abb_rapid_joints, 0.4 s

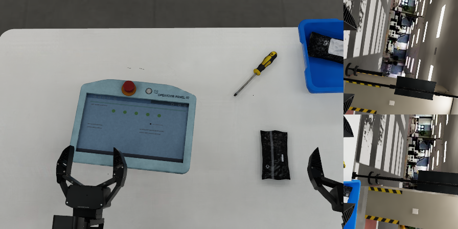R joints 42 -8 -13 -137 -10 5 11, 384 -285 307, 99 12 -6, 13 -99 9, 94. L joints 35 4 -1 -115 10 -23 -4, 392 224 272, 99 -6 15, -8 -99 13, 94. Camera 138 58 1154, 33 0 -94, 0 -100 0
T_ROB_R: MoveAbsJ [42.0,-8.2,-12.9,-136.8,-9.6,4.5,11.1], vmax, fine, tool0;
T_ROB_R: g_MoveTo 94.0;
T_ROB_L: MoveAbsJ [35.2,4.0,-0.8,-115.2,10.1,-23.0,-4.0], vmax, fine, tool0;
T_ROB_L: g_MoveTo 94.4;

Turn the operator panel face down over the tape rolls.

T_ROB_R: MoveAbsJ [41.2,-16.0,-7.3,-141.2,-11.5,15.2,4.2], vmax, fine, tool0;
T_ROB_R: g_MoveTo 81.8;
T_ROB_L: MoveAbsJ [39.5,9.9,-6.1,-117.3,27.1,-23.2,-4.5], vmax, fine, tool0;
T_ROB_L: g_MoveTo 86.4;
